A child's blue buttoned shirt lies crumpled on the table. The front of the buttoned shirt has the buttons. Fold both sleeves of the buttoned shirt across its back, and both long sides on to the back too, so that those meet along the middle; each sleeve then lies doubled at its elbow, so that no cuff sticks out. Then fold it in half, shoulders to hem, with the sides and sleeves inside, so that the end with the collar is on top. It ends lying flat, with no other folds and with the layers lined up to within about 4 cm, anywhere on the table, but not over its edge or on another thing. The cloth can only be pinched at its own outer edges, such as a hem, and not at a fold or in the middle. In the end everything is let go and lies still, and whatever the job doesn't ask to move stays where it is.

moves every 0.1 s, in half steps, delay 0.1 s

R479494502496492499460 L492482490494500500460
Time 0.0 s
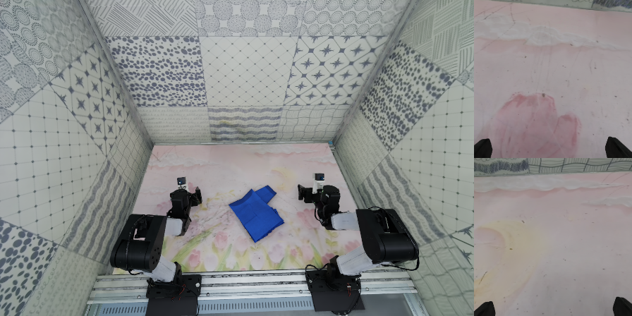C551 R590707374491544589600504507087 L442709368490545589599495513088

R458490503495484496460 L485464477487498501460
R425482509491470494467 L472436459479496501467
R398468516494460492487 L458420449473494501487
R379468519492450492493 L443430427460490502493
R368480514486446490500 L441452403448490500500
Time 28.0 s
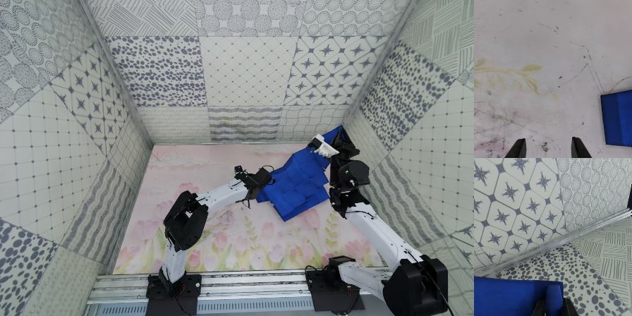C551 R594619376524469592518408464011 L512703362483586549594498535035

L574560534513480512500
L545560525509486513500
L529556522507490512500
L505534512505492512500
L494514509504494509500
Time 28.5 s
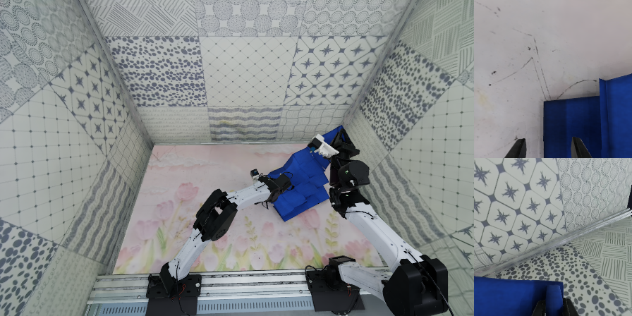C551 R594619376524469592518408465011 L526716367479583552591498540035

L488500505504496509500
L488498505504496509500
L488498505502496509500
L488498505502496509500
L489502501502498509500
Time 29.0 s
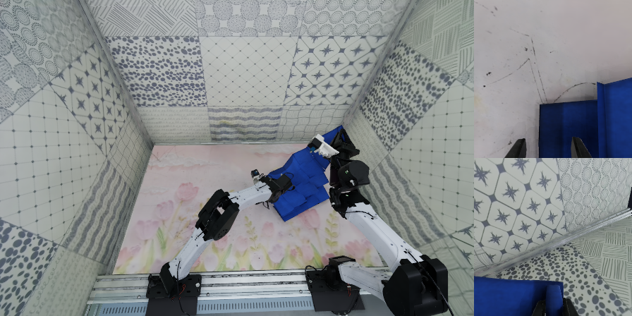C551 R594619376524469592518408465011 L526715368478582553591497542035

L488508499500500508500
L490510497
L495508496
L497506497
L497506497
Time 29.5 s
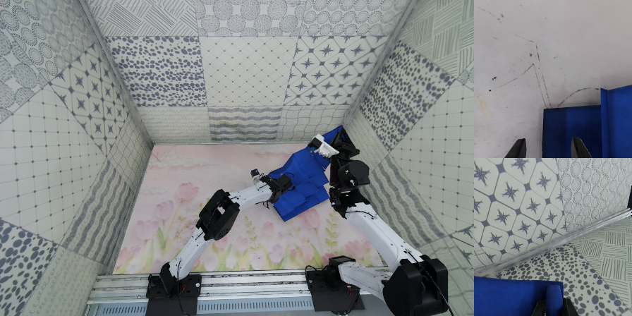C551 R594619376524469592518408464011 L525715368475581553591500542035

L497506497
L497506497
L499504498
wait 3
L502514501
L504530499
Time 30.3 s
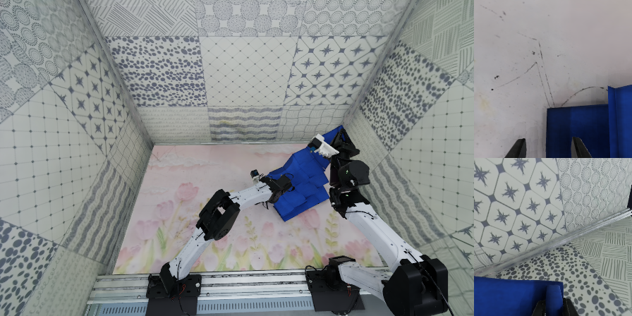C551 R594619376524469592518408464011 L524716368475581553591501542035

L506542500
L508548500
L508532502
L510514503
L506510500
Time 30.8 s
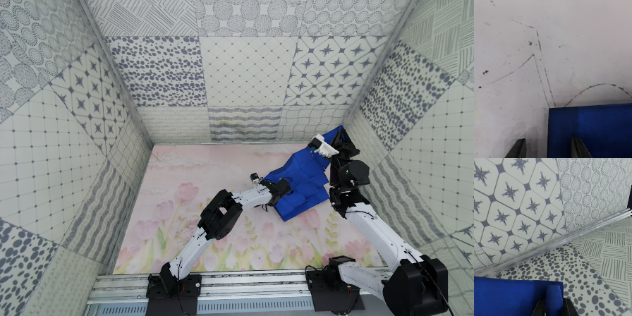C551 R594619376524469592518408464011 L525722368474581553591501542035

L505510497
L503510497498500499465
L503510497496500499465
L502510494496500499487
L502510494496500499490
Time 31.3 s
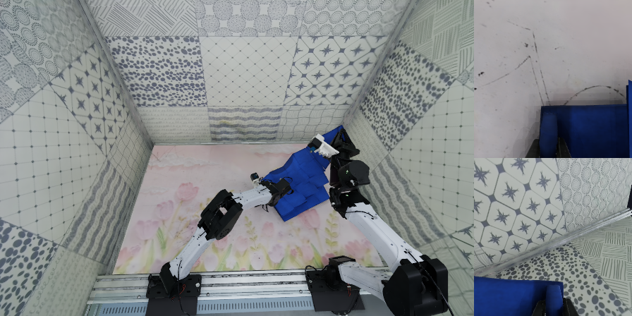C551 R594619376524469592518408464011 L525722368475580554591500542012

L502508494496500499490
L502508494496500499490
L502508494
L502508494
L502508494
L502508494
L501506496
L499506498
L499506498
L499506498
L499506498
L499506498
R499496496503496505490 L495500496
R498490491506494510490 L491494495
R496484482510490515490 L485482496499500498490
R496478476513486520490 L477470494499500496490
R495476472517484523490 L467454493502502492490
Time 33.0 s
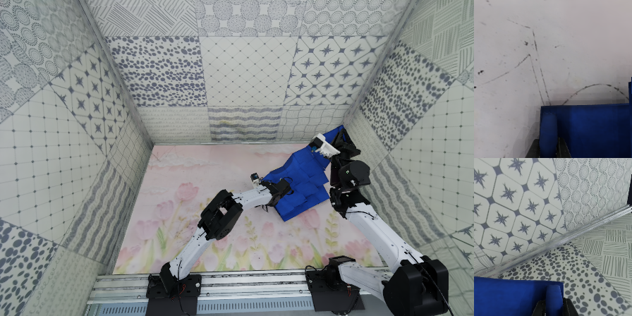C551 R594617374524467592525411462011 L524722367475580554591500542012

R493480473517480523490 L466438495506504487490
R491484473518478526490 L465412501513506481490
R489484470519476528490 L461390512521506475490
R490484468521474530490 L455358521531506469490
R490484466521472530490 L456330532540508465490
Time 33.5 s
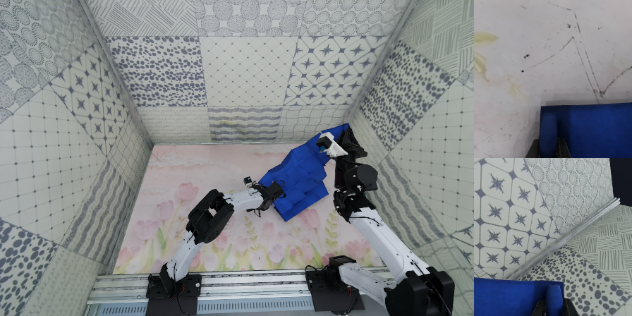C551 R594611369520460590543421456011 L514719360480584551592499538012

R491488464522470533490 L453312535550510462490
R490490462522468535490 L449308534554512461490
R488492459523466537490 L443312528557512464490
R489492458523466537490 L441310527559512464490
R491496464521470530490 L437306524565512466490
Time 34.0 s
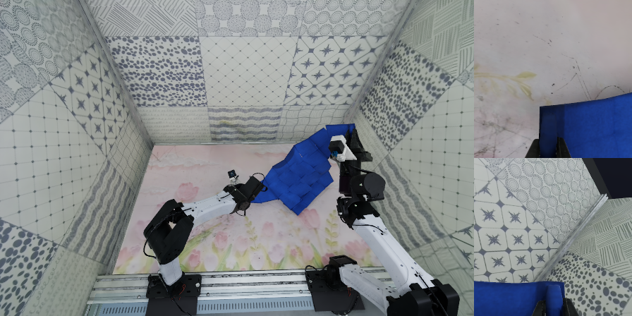C551 R593606362515452586566440455011 L502695358500575566592475528011

R493500471516474525490 L430300520571512467490
R492504475513476520490 L425296515578512473490
R492508477511476520490 L423292510581510476490
R492508469515470523490 L422294506584506481490
R494506461517466528490 L419296501585502486490
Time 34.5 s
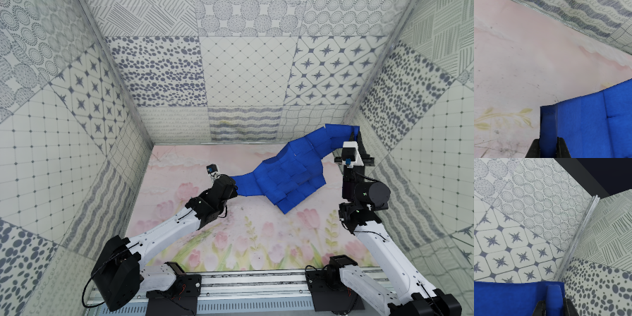C551 R593604356512445583580455459011 L487671357516549586589456508011

R494506461517466528490 L413298491587498493490
R491504464516468525490 L408296481590496495490
R491506473513472520490 L399292468595490501490
R491512479510474517490 L393288459600486504490
R494514478510472517490 L394292446601482509490
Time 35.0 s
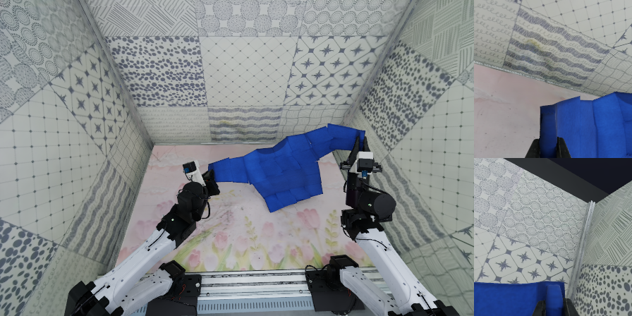C551 R593602350508438578590471468011 L474651355517515597590457491011

R494514469511468520490 L393298436600478513490
R493514463513464522490 L395304422599474517490
R491512458514462525490 L396310410598472520490
R493516459511466520490 L402324395594470521490
R494520461506472516490 L410336382590470520490
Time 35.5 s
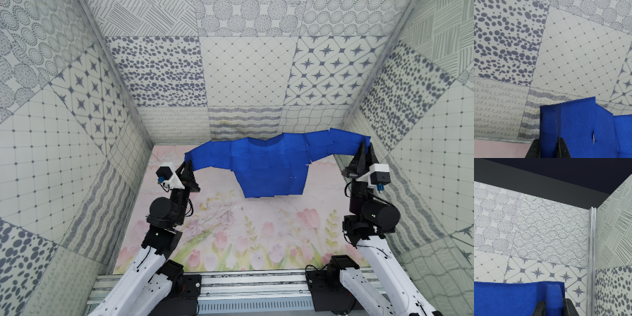C551 R593601341503430571598488485011 L455627348507470595596477486011

R495526459503476513490 L423356371582472518490
R495530459501478511490 L431370365576474517490
R496538462497478510490 L442388364568474516490
R497542466495480509490 L449402366562476515490
R496550478490482508490 L460420373555478513490
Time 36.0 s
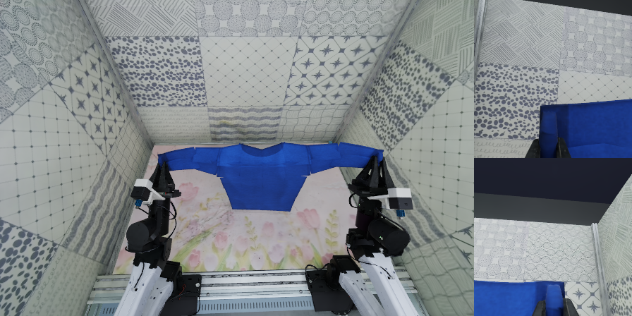C551 R593599327500422563600496495011 L444614334501443582599492494011

R495552482488484507490 L468438380545480510490
R497554487484490504490 L479450385538486506490
R498554491483494502490 L484460390532488505490
R500556500479496501490 L486472405524490502490
R499556510477498500490 L487482420518492501490
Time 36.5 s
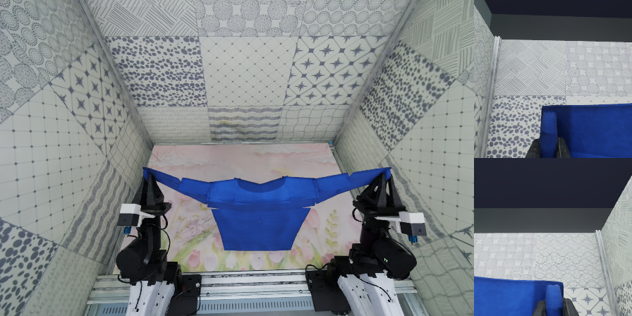C551 R593601315498419559600499502011 L441609320500431572600499499011

R499556520477498500490 L489486433517492498490
R498556529477498500490 L490486439515494498490
R499554535477498500490 L490484444516494496490
R501550534479500501490 L488480445518492496490
R501544534481500501490 L487476447518492495490
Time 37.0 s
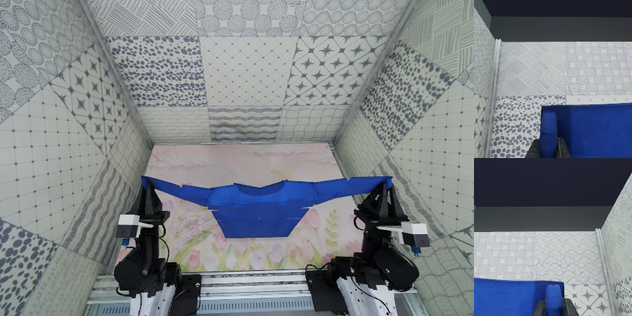C551 R593604311497420560600499503011 L441611315501431573600501500011

R501540534481500501490 L486474451518492495490
R501538535484500500490 L485470448520492495490
R501536534484500500490 L481468447522490496490
R500534531485500500490 L482466445522490496490
R500534531485500500490 L486470453520492495490
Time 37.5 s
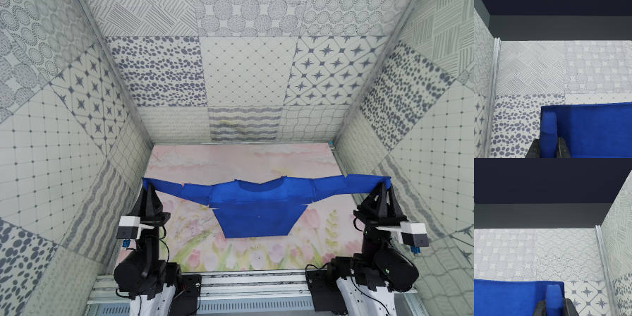C551 R593605311497421562600499503011 L441611314501431572600501500011

R501530527487500501490 L490478466516496496490
R502520517492502500490 L493486481509498496490
R502508507 L496492491
L499496496
hold
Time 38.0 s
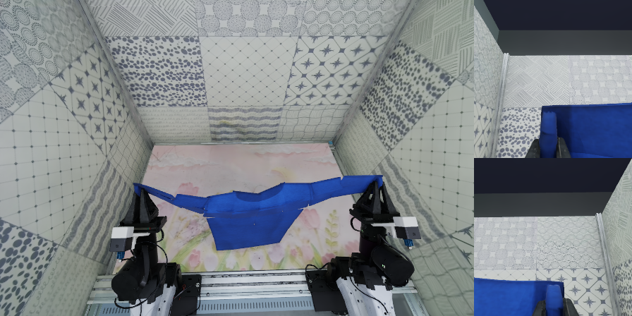C551 R593609315497426567600499503011 L440608309497425567600499502011

R501498496
hold
hold
hold
hold
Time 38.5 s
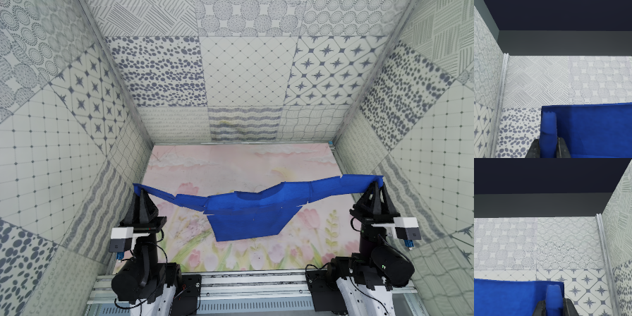C551 R593609315497425567600499503011 L440608309497425566600498502011

hold
hold
hold
hold
hold
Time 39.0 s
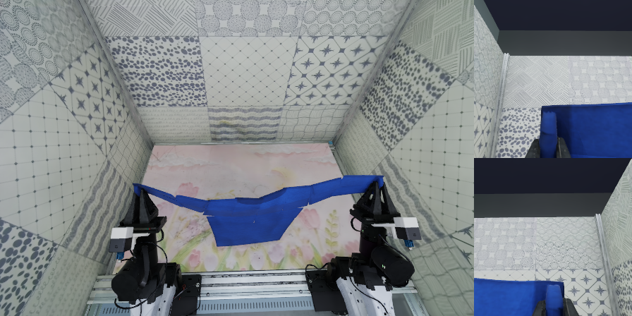C551 R593609315498425567600499503011 L440608309497425567600498502011

R499520512488498499490 L501520513487500501490
R498540524477498500490 L500540525475500500490
R497568551459498499490 L500566548457500499490
R494592575444496499490 L500588570440500498490
R496610600432498500490 L499606597428500499490
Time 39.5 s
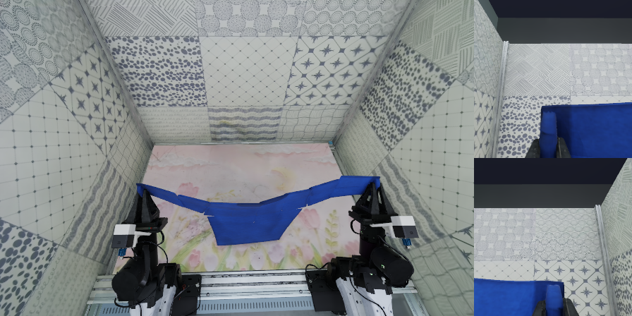C551 R593613318498432573600499502011 L439613312497433575600498503011

R492616612428498497490 L497618611419500499490
R492616622430498498490 L498624628418500498490
R496610623435502497490 L497626632419500499490
R496594615447502498490 L499620626430500500490
R496574605457502497490 L500604616440500500490
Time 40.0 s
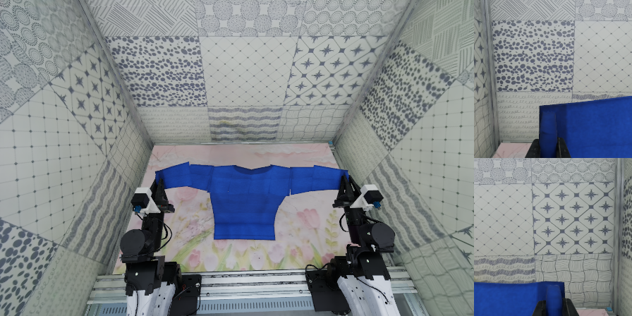C551 R592641343496478598600501504011 L439636336496483598600498503011

R496558600466502497490 L502590608448500500490
R496542598474502497490 L500576606456500501490
R492532597482500497490 L501572604463500500490
R492528599488500497490 L503572602466500501490
R492528599492500498490 L504570601473500501490
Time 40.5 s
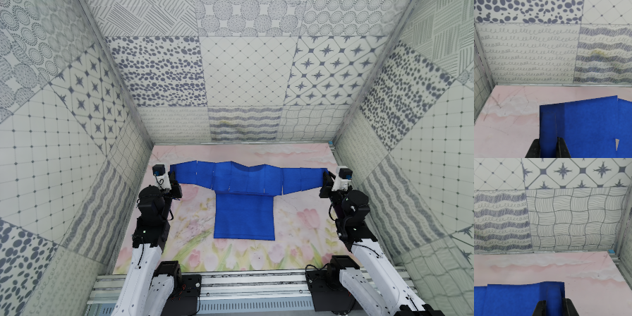C551 R592666364497515599600501503011 L438660359496524597600498504011

R491530603495500496490 L503568602477500502490
R490522605499498498490 L505558605481500501490
R489524609499498498490 L506560609483500502490
R487530610497498497490 L506564609481502501490
R487538610494498498490 L506572607479502501490
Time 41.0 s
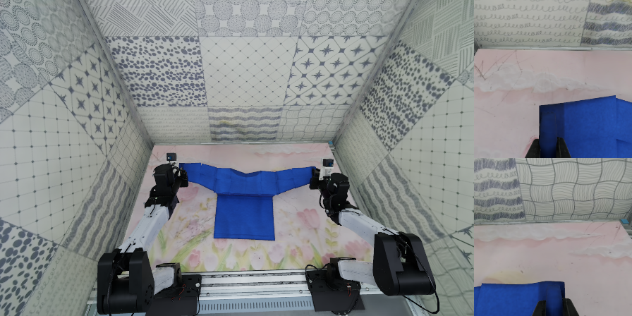C551 R591685383497534594600501502011 L437679378496548587600499505011

R487548610492498498490 L507578603477502500490
R487558608488498499490 L508590600473502501490
R486568606486498498490 L508602593469502500490
R485576602484498498490 L509612588467502499490
R486584591482498499490 L508614577467502499490
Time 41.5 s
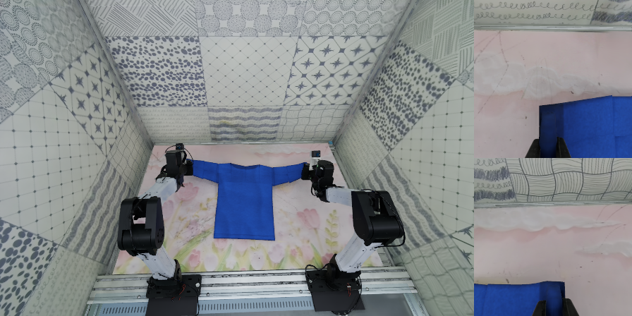C551 R591701403498547588600501502011 L437697400497564577600499505011

R486588581480498499490 L509614567467502499490
R487578565482498499490 L509600552471502500490
R487566555484498498490 L510588540473502501490
R487540534490498499490 L510562517481502501490
R486518521 L509540505487502501490
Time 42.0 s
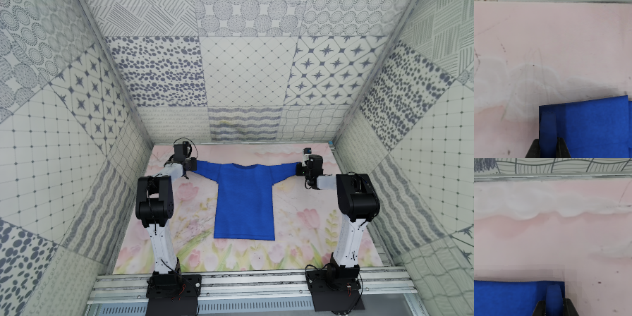C551 R591717415498558581600500502011 L437712412497576565600499505011

R487504511 L510528494494502500490
R487500511 L511522499
R486498513 L510520501
R486496515 L510520501
R488498513 L508520502
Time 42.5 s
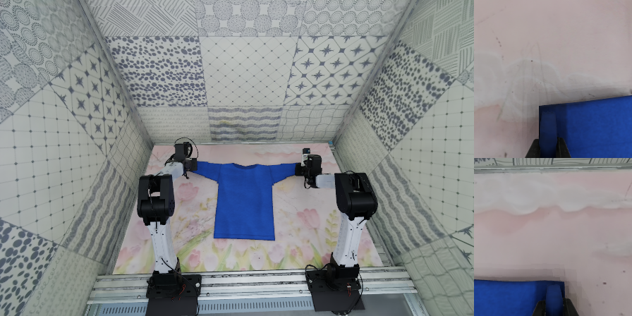C551 R590717415498559581600500503011 L437713411497577564600499505011

R494502507 L508518502
L506510502
L506502502
hold
hold
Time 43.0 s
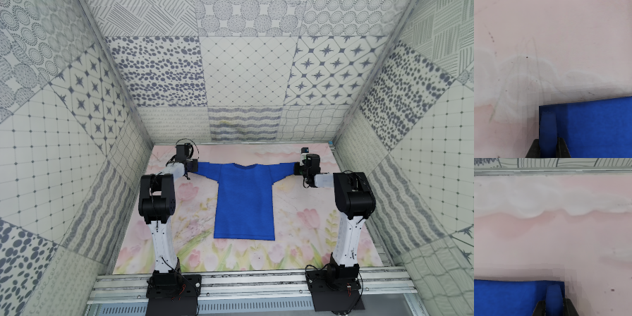C551 R589718416497559581600500503011 L438716411498577563600500504011

hold
hold
hold
hold
hold
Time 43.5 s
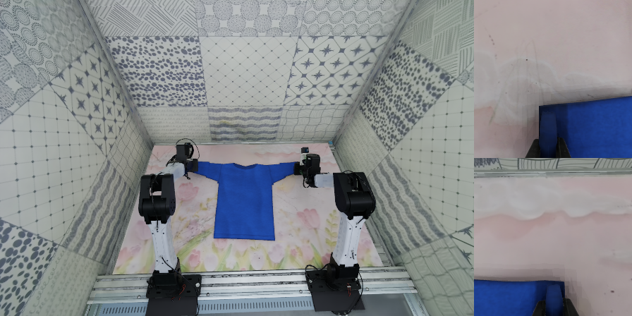C551 R589718416497558581600500503011 L438716411498577564600500504011

hold
hold
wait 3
L505484495495502503490
L510470492492506506490
L531432486488510515490
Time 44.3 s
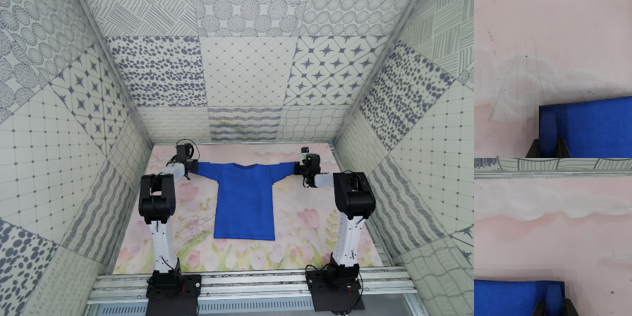C551 R589717416497558581600500503011 L438716410497578562600500504011

L549388488490514522490
L565356491496512530490
L572340488499508533490
L579360484500502537490
L582386479498498539490
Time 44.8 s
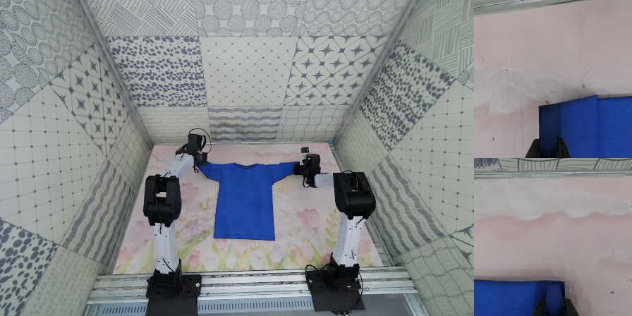C551 R589717416497558581600500503011 L455696411490579561599516495011

L584408473495494540490
L585422475495490540490
L589462478495488540490
L592498475493488542490
L592524473495490542490
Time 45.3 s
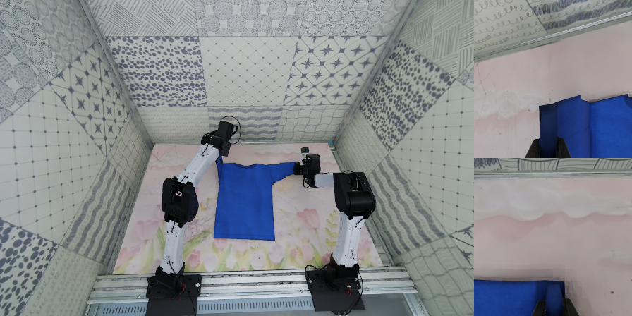C551 R589717416497558581600500503011 L478678410478573565594534494011

L593526478501492542490
L588534480509494542490
L587540484516498542490
L574562487518500540490
L570574494521502537490
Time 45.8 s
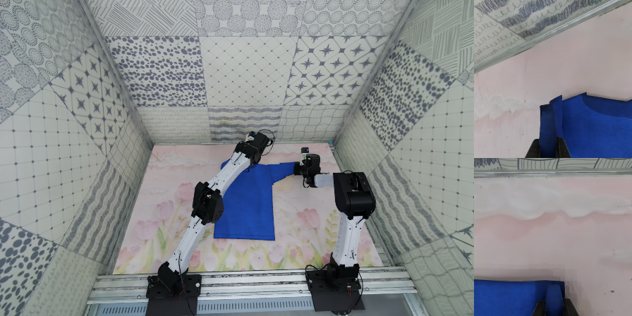C551 R589718416497558581600500503011 L506688406464562570582556492011

L557590503521500529490
L551602510519498520490
L534590511513496514490
L518568511508496508490
L504528509507496504490
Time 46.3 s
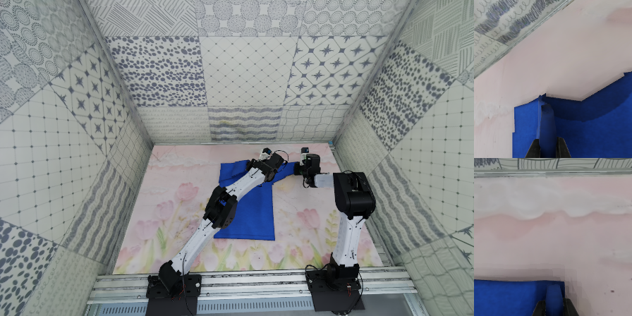C551 R589718416497559581600500503011 L518709404459553574574567493011

L497494512510496501490
L495484511508496500490
L492488506505496504490
L491490504503496505490
L491490504503496505490
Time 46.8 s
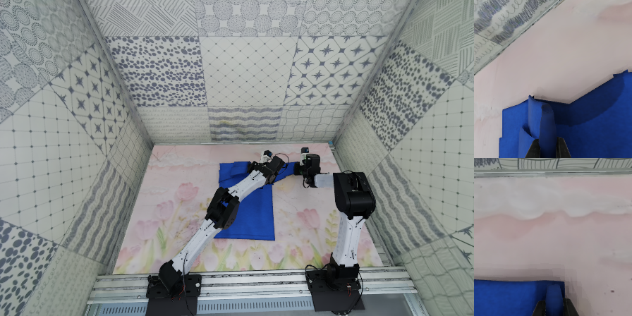C551 R589718416497559581600500503011 L519709406459551575575566495011

L491494502
L492506500
L492512498
L494512498
L496504499
